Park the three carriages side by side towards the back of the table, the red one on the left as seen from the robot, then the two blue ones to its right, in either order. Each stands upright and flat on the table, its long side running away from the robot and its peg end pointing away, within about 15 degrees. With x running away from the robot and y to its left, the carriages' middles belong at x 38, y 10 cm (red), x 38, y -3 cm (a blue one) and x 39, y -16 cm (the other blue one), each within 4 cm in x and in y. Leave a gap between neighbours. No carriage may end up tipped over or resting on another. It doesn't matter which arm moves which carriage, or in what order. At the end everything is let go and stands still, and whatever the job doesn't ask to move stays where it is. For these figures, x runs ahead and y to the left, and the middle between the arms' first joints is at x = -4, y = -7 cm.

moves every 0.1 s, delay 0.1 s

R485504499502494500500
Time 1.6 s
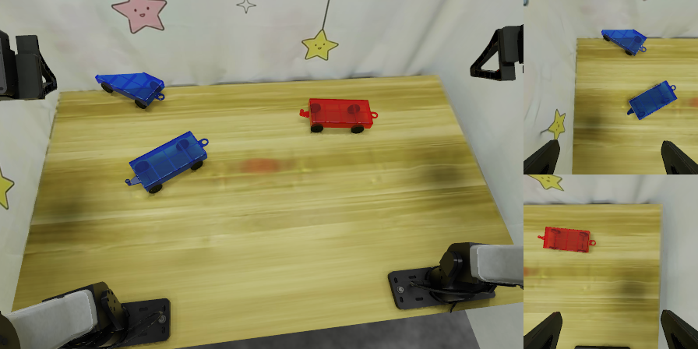C562 R599585344490589544599503514092 L425582321496587550599498512092

R471508499503487500500
R467508497504486500500
R464506496506484500500
R460505495507482501500
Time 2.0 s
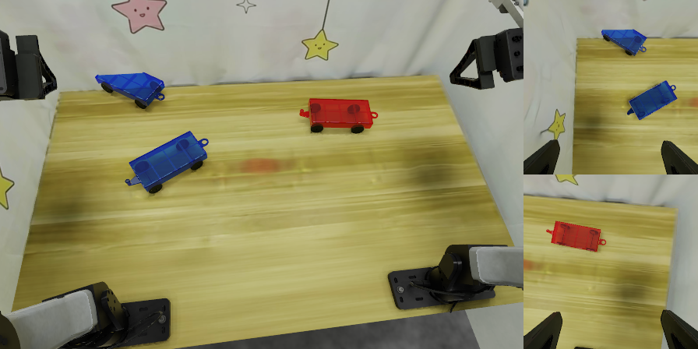C562 R591589344486589544597503525092 L425582321496587550599498512092

R464505495506484501500
R463506495506483501500
R460507495506482502500
R463506494505483502500
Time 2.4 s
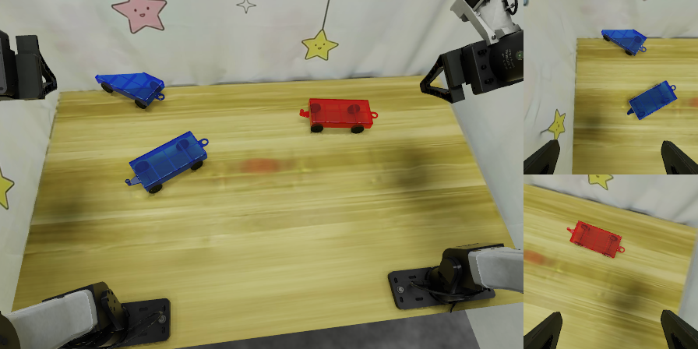C562 R579592344478586545591501542092 L425582321496587550599498512092

R461507494505482502500
R458507494506481503500
R462506493505482503500
R462506492505482504500
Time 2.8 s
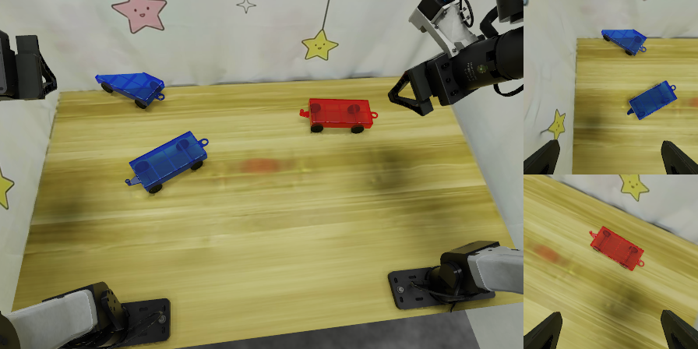C562 R566596343469584545582500557092 L425582321496587550599498512092

R458505493506480504500
R461505492504481504500
R460507492504481504500
R458510494503480504500
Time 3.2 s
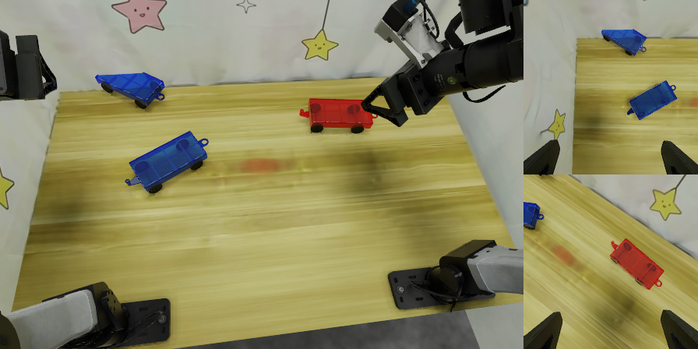C562 R554597342459580543570498571092 L425582321496587550599498512092

R460513493502481503500
R460514493501480503500
R457513492502479504500
R460511492502480504500
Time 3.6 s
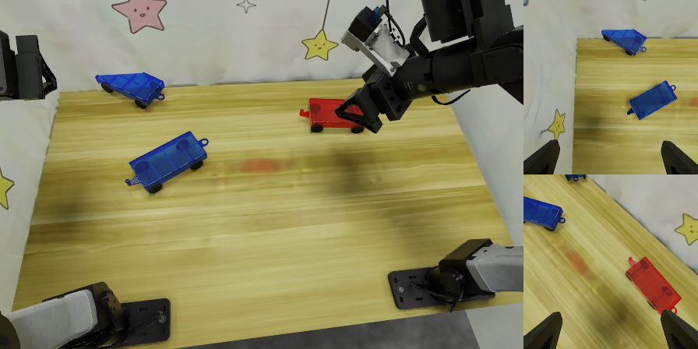C562 R542601342449577538557497582092 L425582321496587550599498512092

R459513491501479504500
R457512491502479505500
R460511491502480505500
R460512489501479504500
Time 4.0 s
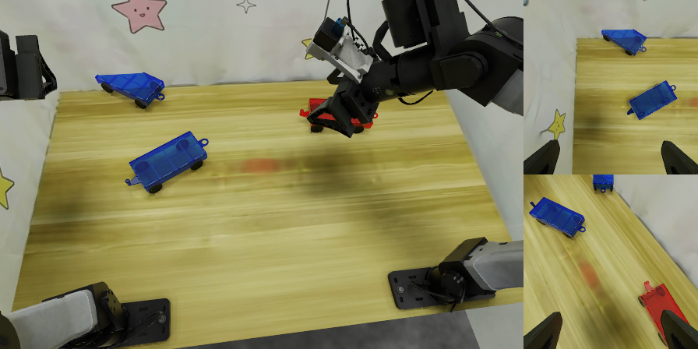C562 R529604341440574530541496591092 L425582321496587550599498512092

R457512489501478505500
R460510490501479505500
R458506491502479506500
R455501492503478508500
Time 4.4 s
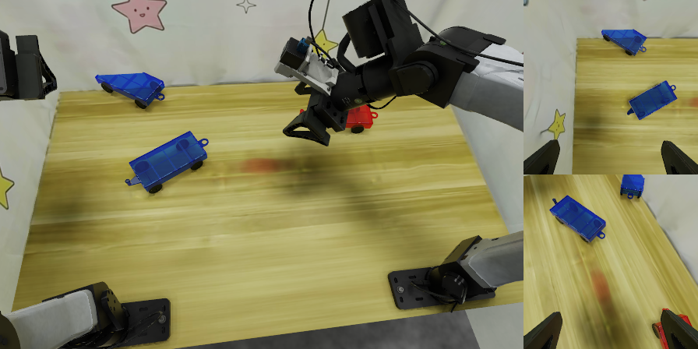C562 R518611339434573518524497597092 L425582321496587550599498512092

R456497493503479508500
R456498492503478509500
R453497493503477510500
R457496492503479509500
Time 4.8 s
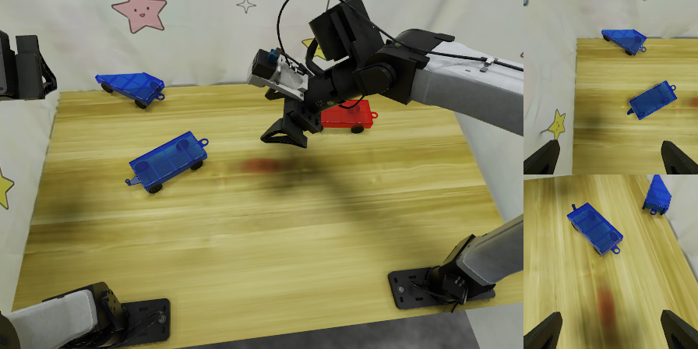C562 R506615339429570506506497600092 L425582321496587550599498512092

R455498491502478509500
R453498491502477510500
R457497492502479510500
R457499490501478510500
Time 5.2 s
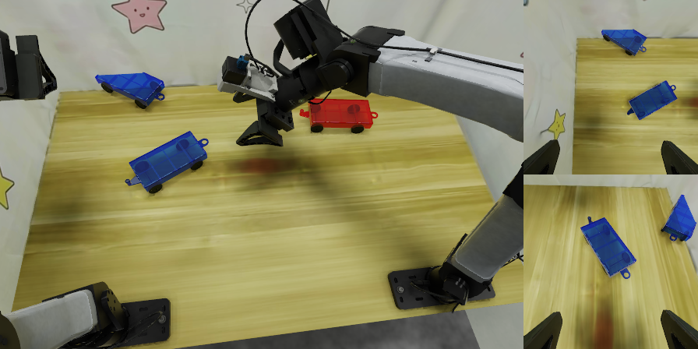C562 R493618338426567493487497599092 L425582321496587550599498512092

R455498490501477510500
R458498489501478509500
R459503488500478509500
R458504488500477510500
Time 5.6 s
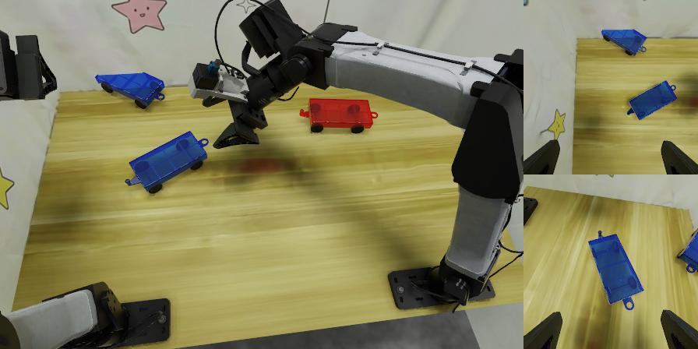C562 R481621337425563479469496595092 L425582321496587550599498512092

R460504489499478510500
R465511488499480509500
R470512489500483509500
R475512490500485509500
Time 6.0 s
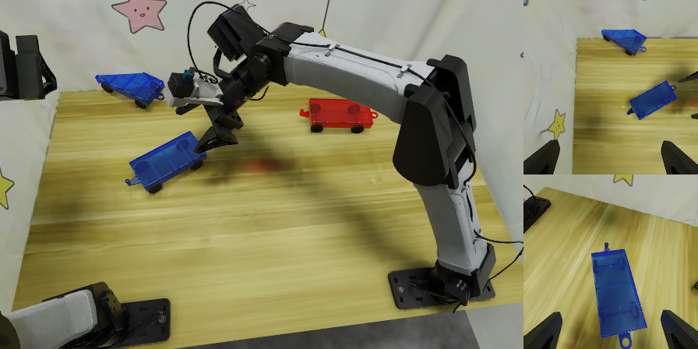C562 R470626336427559465453495588092 L425582321496587550599498512092

R479510490499487507500
R482508490499489507500
R486502491499491506500
R490502491499493505500
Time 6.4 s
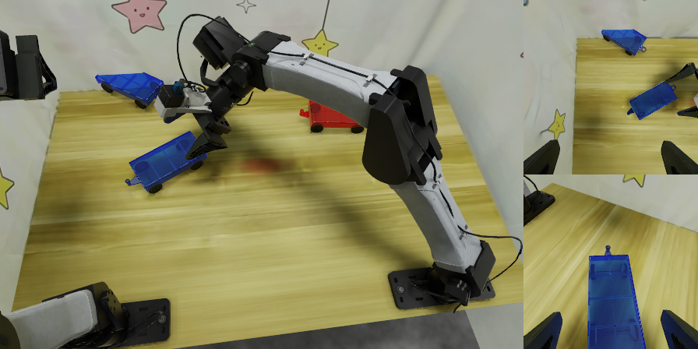C562 R465632335429557458446494584092 L425582321496587550599498512092

R492502493499495505500
R494504493499496505500
R494507493498496504500
R497511492497496502500
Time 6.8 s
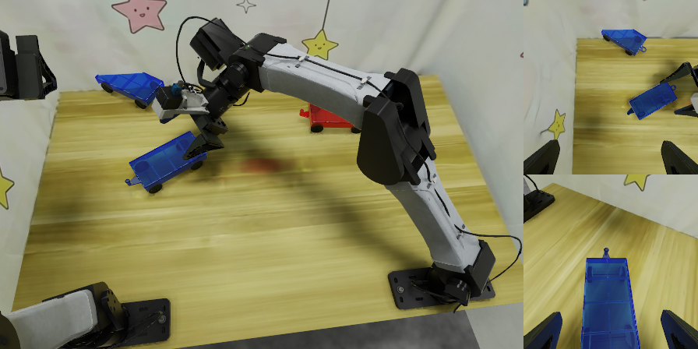C562 R463633336428556458444491582092 L425582321496587550599498512092

R497513492497496502500
R497512492497497502500
R498511492497497501500
R498508491496497501500
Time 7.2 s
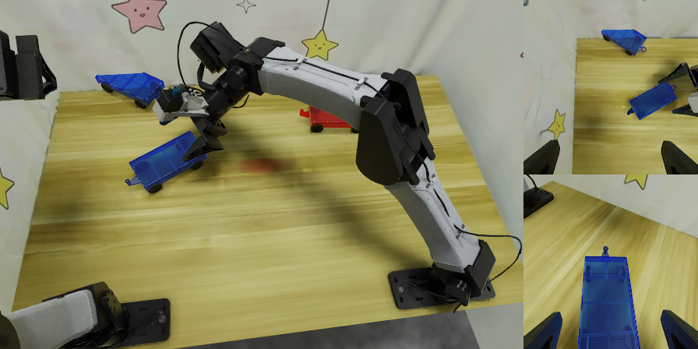C562 R463634336428555458444490582092 L425582321496587550599498512092

R498506491496497501500
R498506491496497501500
R498506492497497501500
R498506492497497501500
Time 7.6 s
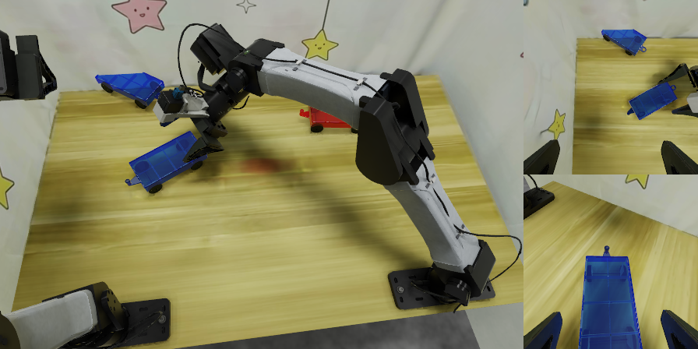C562 R463635335428555457443491582092 L425582321496587550599498512092

R498504494498498501500
R499501497
hold
hold
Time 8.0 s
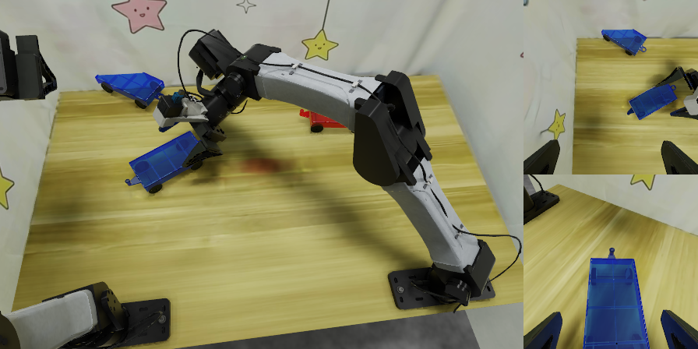C562 R462636333429553454442492581092 L425582321496587550599498512092

hold
hold
R498509499501499500500
R496516497500498500500
R495522495
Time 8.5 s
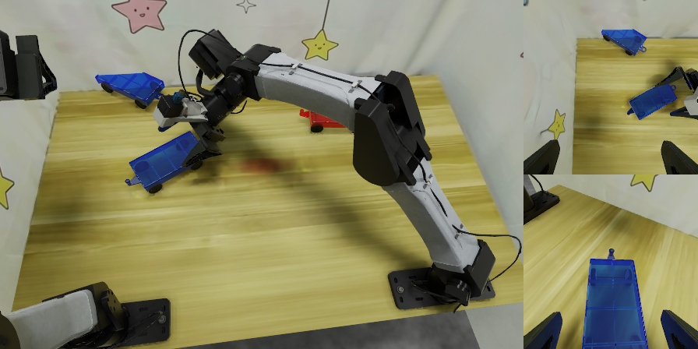C562 R462637333429553454441491581092 L425582321496587550599498512092

R496520495500498499500
R497515497
R497510501
R497509503
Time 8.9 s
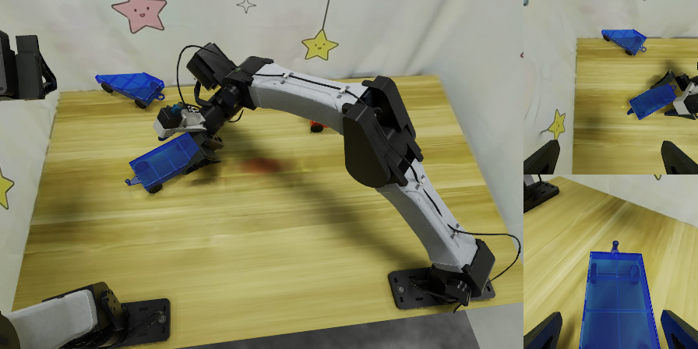C562 R461643332430553452440493580092 L425582321496587550599498512092

R496507504
R495503506
R494500507
R494498507
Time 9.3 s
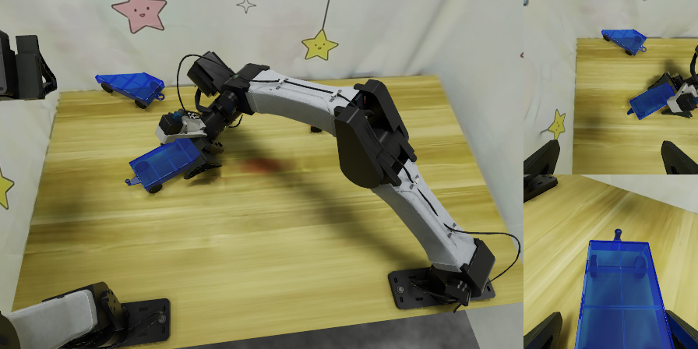C562 R461649332431554451439495579092 L425582321496587550599498512092

R495495507
R496493506
R496491506
R496491506
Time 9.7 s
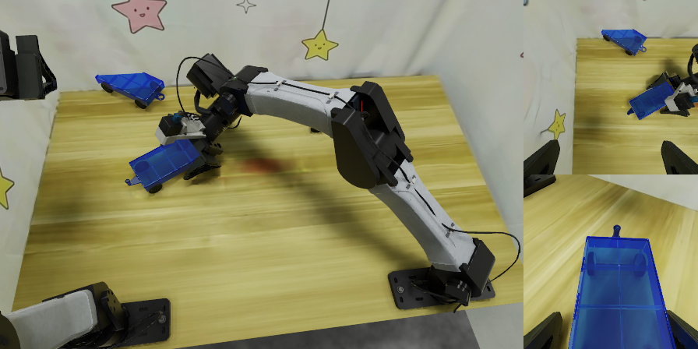C562 R460650333431554451439495579092 L425582321496587550599498512092

R496491506
R497492505
R498494504
R499496503
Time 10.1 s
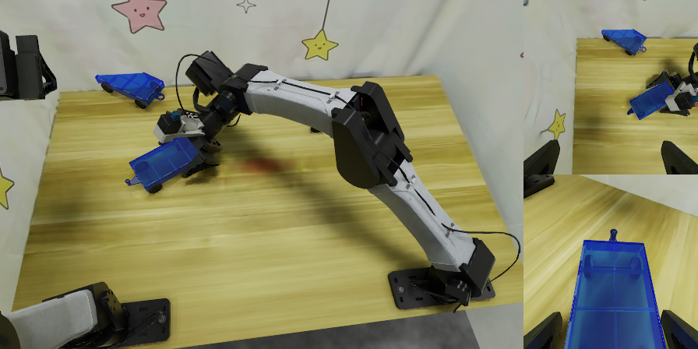C562 R460649333431554452439493579092 L425582321496587550599498512092

R499497502
R500499501
hold
hold
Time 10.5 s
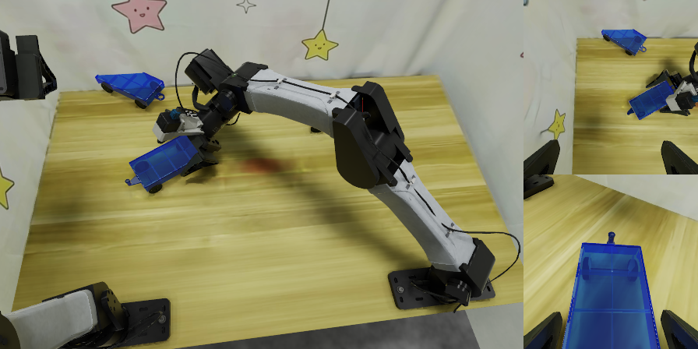C562 R459648334430553452439492579092 L425582321496587550599498512092

R501500500499500499460
R500500500500500499460
R500500500500500500460
R501501500500500500460
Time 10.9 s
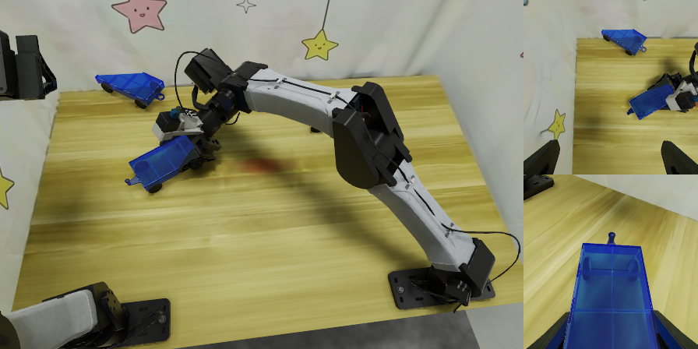C562 R459647334430553452439492579071 L425582321496587550599498512092

R501501500500500500460
R501501499500500500460
R502478497
R504454495
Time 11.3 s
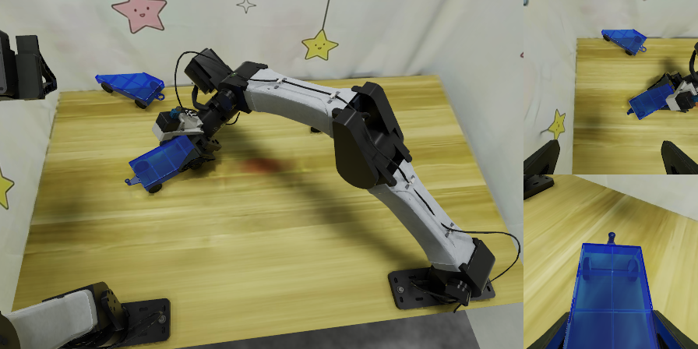C562 R459647334430553452439492579071 L425582321496587550599498512092

R502454497
R498458502504500504490
R497462504505500505490
R498467503504501505490
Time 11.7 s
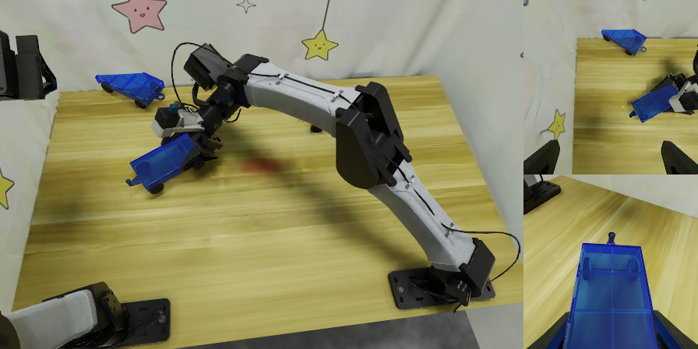C562 R461644332433554450439498579071 L425582321496587550599498512092

R497470503504501505490
R498472502504501504490
R500476501503500503490
R500484501
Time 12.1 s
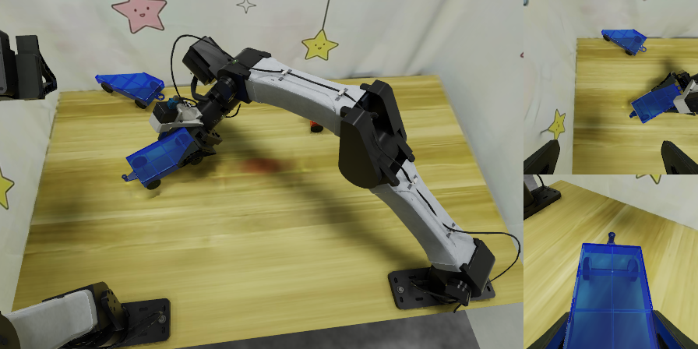C562 R460639333431553451439494579071 L425582321496587550599498512092

R500494500
hold
hold
hold
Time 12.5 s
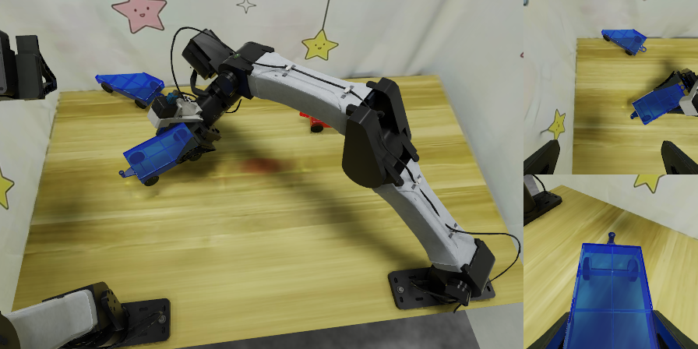C562 R460636333431553452439492579071 L425582321496587550599498512092

hold
hold
hold
R505495504500508500490
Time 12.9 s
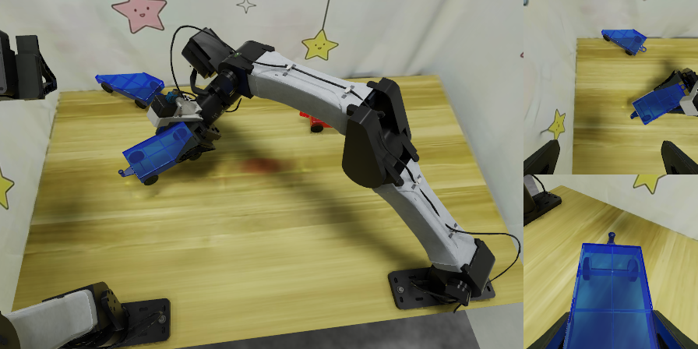C562 R460636333430553452439492579071 L425582321496587550599498512092

R510488508500516500490
R518487508497522497490
R520489510495526496490
R522499513493528495490
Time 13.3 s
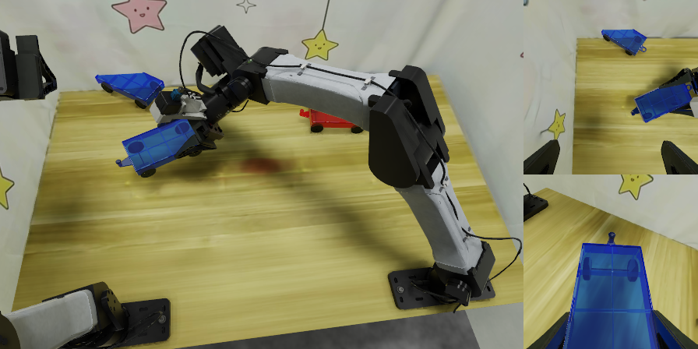C562 R461630335422551464450484585071 L425582321496587550599498512092

R524510515492529493490
R524515517491530493490
R523514518493531494490
R523511519494531495490
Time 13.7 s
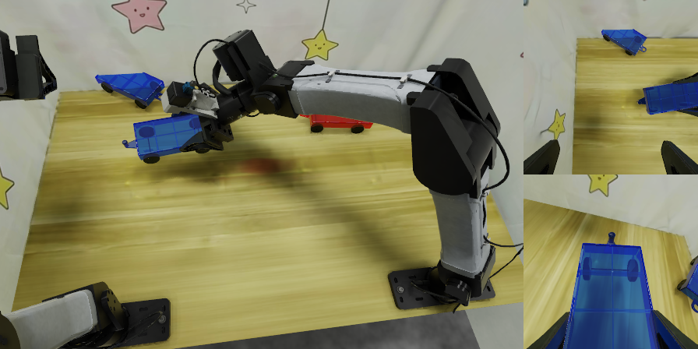C562 R467629338415551484474486595071 L425582321496587550599498512092

R523509519494531496490
R523509518495531496490
R523511517495531496490
R523511518496531497490
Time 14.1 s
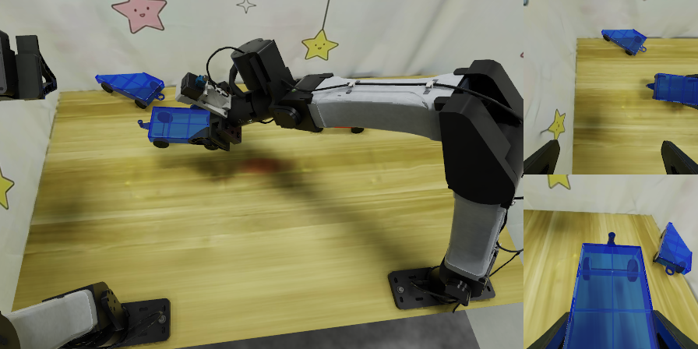C562 R473628344415552507501489599071 L425582321496587550599498512092

R522511516497531498490
R522511514497530498490
R523511514497531498490
R524509515498531498490
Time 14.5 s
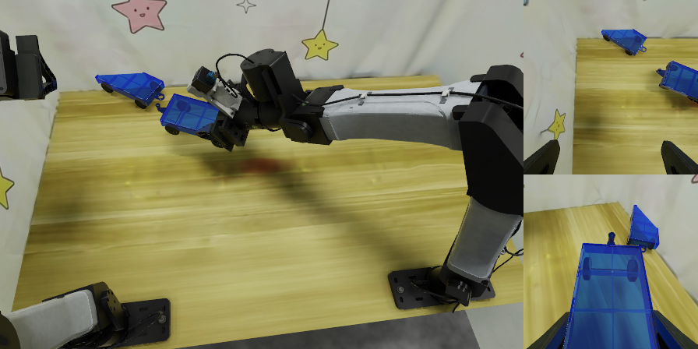C562 R478629348420553529528490595071 L425582321496587550599498512092

R524508516499531499490
R525507516499531499490
R526507516500532499490
R527508516500532499490
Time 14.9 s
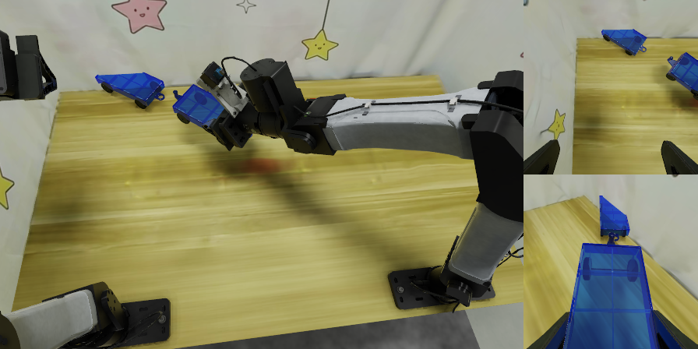C562 R484629352431554549552490585071 L425582321496587550599498512092

R528509515500532499490
R530511515499532499490
R530510515500532499490
R529510515501532500490
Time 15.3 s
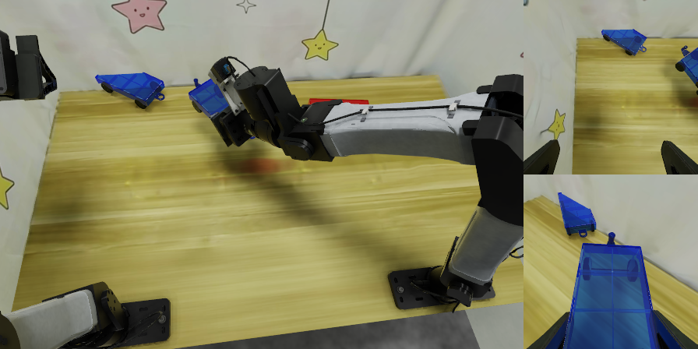C562 R490630356448555565573490567071 L425582321496587550599498512092

R526508516501532500490
R524510517502532500490
R523513517502532501490
R524525516502532499490
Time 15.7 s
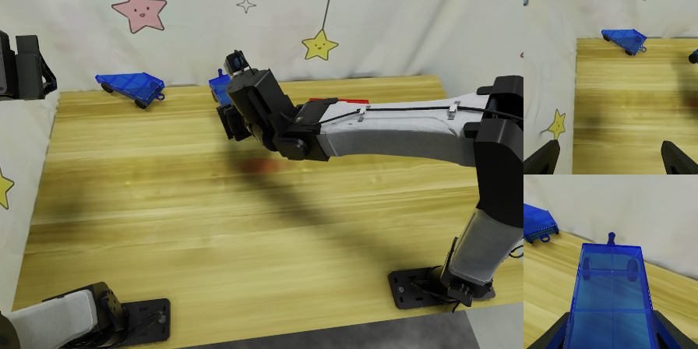C562 R497629360468555577589490545071 L425582321496587550599498512092

R525532515502532499490
R519535511502525499490
R514534507503518500490
R510531504503513499490
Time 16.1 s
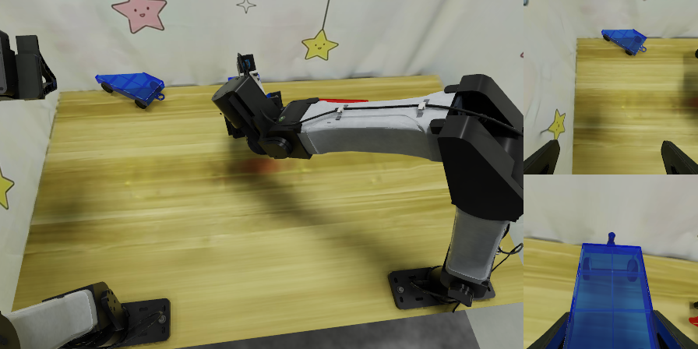C562 R502636363488556582597490521071 L425582321496587550599498512092

R508528503503509498490
R506527502502507497490
R506525501502506497490
R506526500501506497490
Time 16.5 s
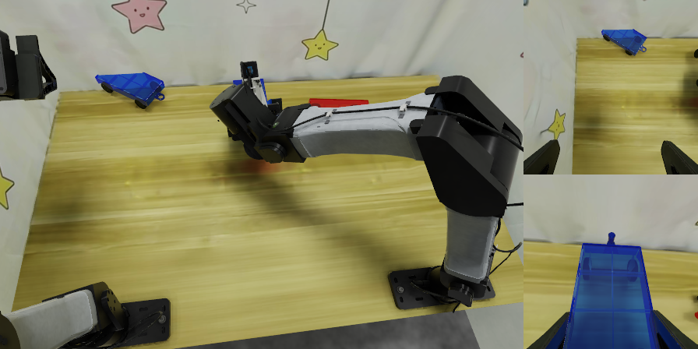C562 R503640364492555583599491515071 L425582321496587550599498512092

R506526500502506497490
R507526500502505496490
R507525500502505496490
R507523499501504495490
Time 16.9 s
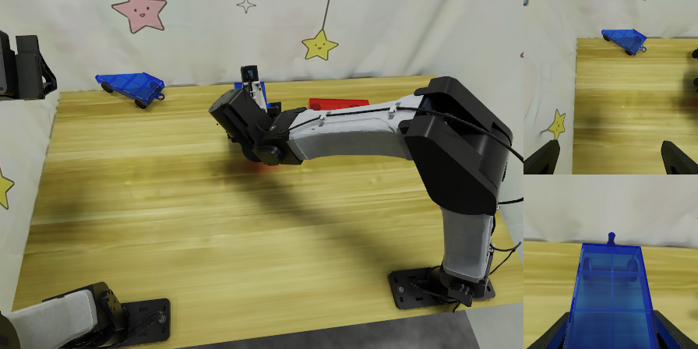C562 R503642365494554584599492513071 L425582321496587550599498512092

R507521498501504495490
R507520498501504496490
R507519499501504496490
R507519498501503495490
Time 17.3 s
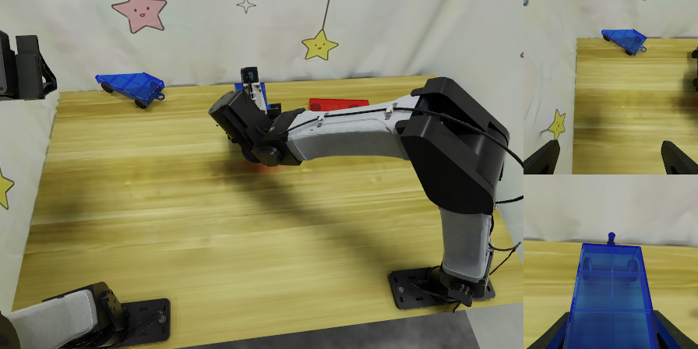C562 R503643365495554584599492511071 L425582321496587550599498512092

R506516498501502496490
R504509498501502497490
R505506498
R504505499
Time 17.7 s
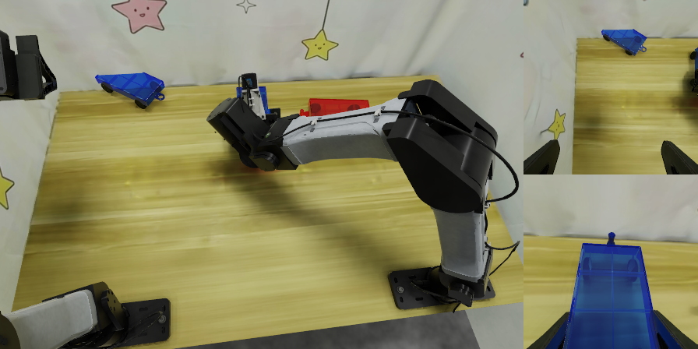C562 R504647365498553585599489509071 L425582321496587550599498512092

R503504499
R502503499
R502503499
R501502499
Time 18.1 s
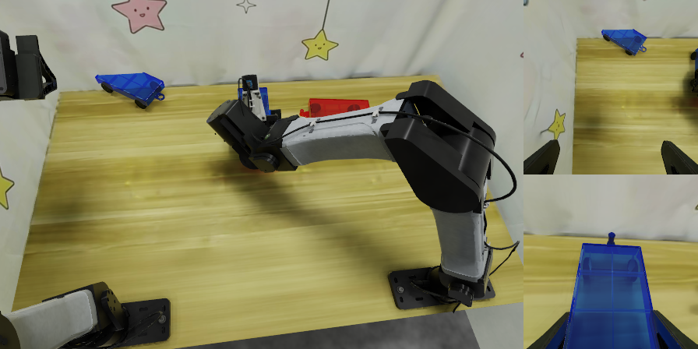C562 R505647365499553585599489508071 L425582321496587550599498512092

hold
hold
hold
R500501500499499500522
R500501500499499500522
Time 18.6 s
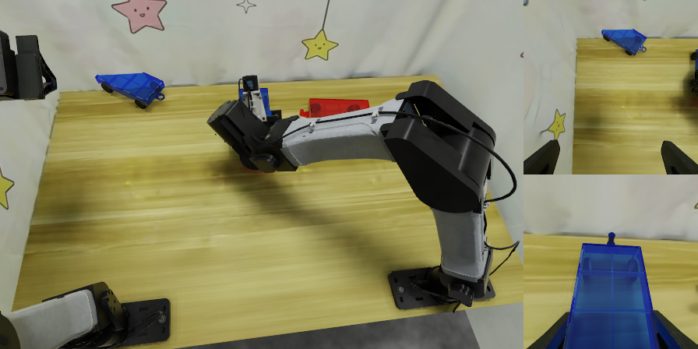C562 R505647364499553585599488508072 L425582321496587550599498512092

R500501500499499500519
hold
hold
hold
R497491502
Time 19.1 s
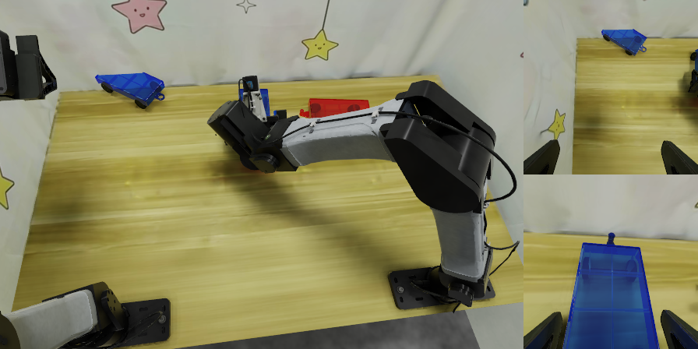C562 R505648364499553585599488508092 L425582321496587550599498512092

R494482504
R491468505
R485455508503500505500
R486447507504500506500
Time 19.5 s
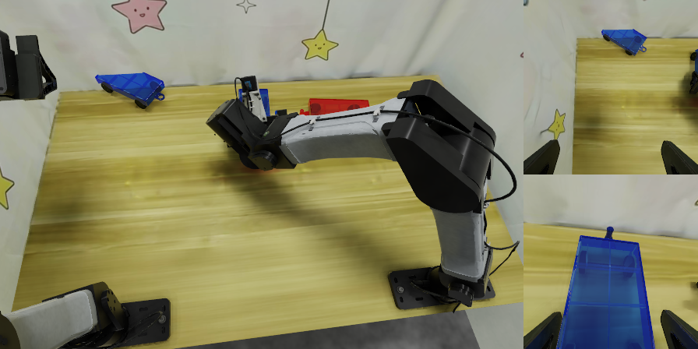C562 R506648364502556583598483510092 L425582321496587550599498512092

R487442506504500507500
R497441506505494509500
R506441507505487511500
R518452505503480508500
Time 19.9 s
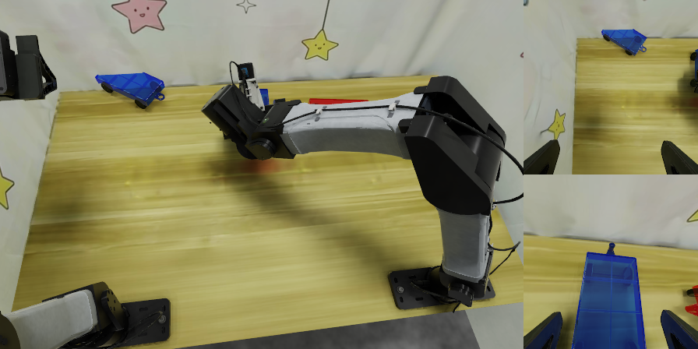C562 R504639364498556583598485512092 L425582321496587550599498512092

R527469506501476503500
R528483505500473501500
R524488501500470500500
R521487499500468501500
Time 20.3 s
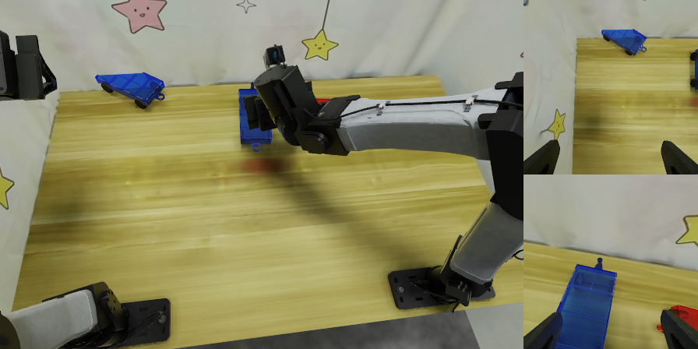C562 R515632367479555581595491531092 L425582321496587550599498512092

R519483498501467502500
R517482498501466503500
R516481497502466504500
R515481496502465505500
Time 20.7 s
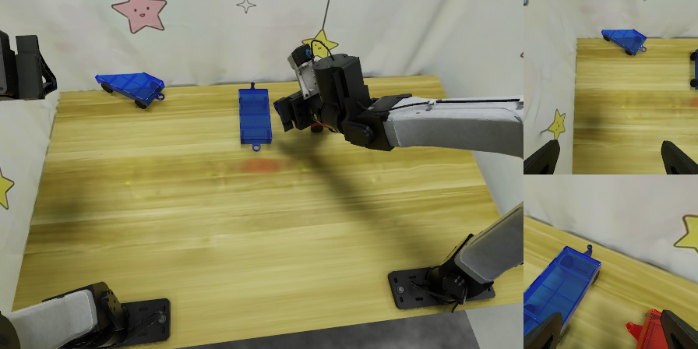C562 R527633369460558571584493554092 L425582321496587550599498512092

R514480494503465506500
R515480493503465506500
R516481491503464506500
R516479492504464506500
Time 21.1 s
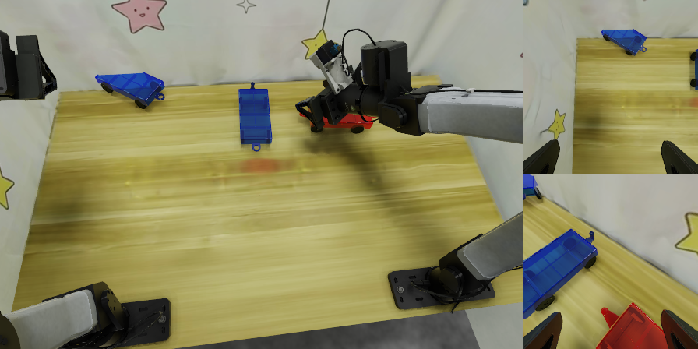C562 R537634370442561554567499574092 L425582321496587550599498512092

R514473496507464508500
R512470502509464509500
R514475502509464508500
R517479503509465508500
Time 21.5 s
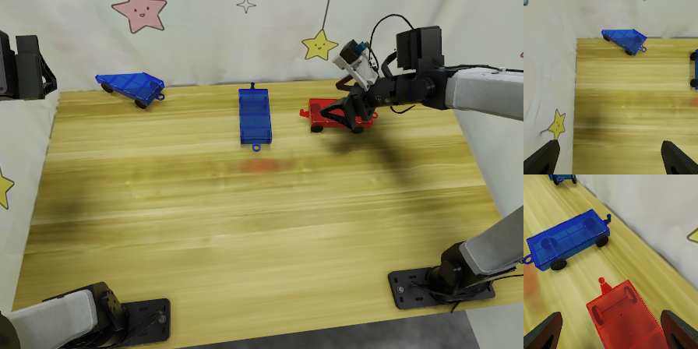C562 R546634368428562530543507590092 L425582321496587550599498512092

R518478506512466510500
R509477509515474510500
R508481511518477510500
R509485508514479508500
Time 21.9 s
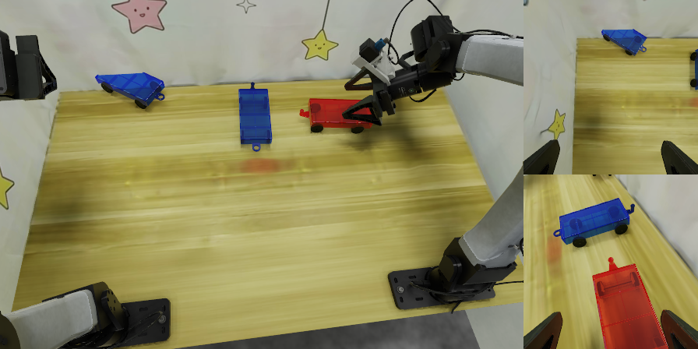C562 R553633367420559507518513598092 L425582321496587550599498512092

R512490510513481507500
R510492513514485507500
R504493512514490506500
R499494510512494506500
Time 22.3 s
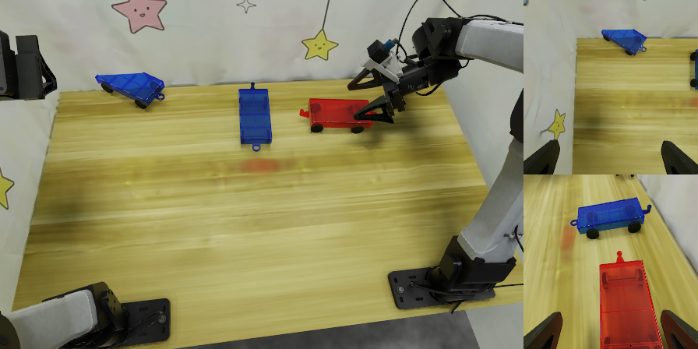C562 R557634367418557494501511599092 L425582321496587550599498512092

R498496508508497505500
R498498507505499505500
R498500507504500505500
R498502505503500505500
